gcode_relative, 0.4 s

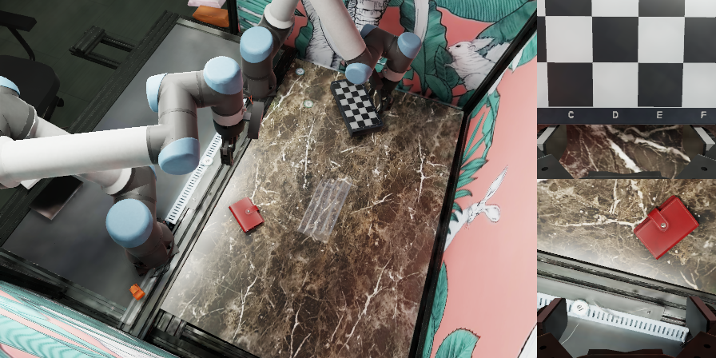R 167 -87 292, -2 0 -100, 31 -95 -1, 85. L 452 474 23, -11 -9 -99, -65 76 1, 85. Camera 488 -523 1135, -20 42 -89, 90 44 0

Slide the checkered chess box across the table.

T2 G91 G1 X-13.9 Y-11.8 Z0.4
